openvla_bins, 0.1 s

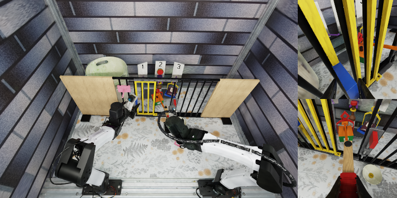R 115 108 800, -16 -35 92, 98 -18 10, 23. L -77 25 873, 51 -50 70, 81 55 -20, 34. Camera 886, 1 -64 -77

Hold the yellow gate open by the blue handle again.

129 126 129 128 126 126 0 128 128 128 128 128 128 90
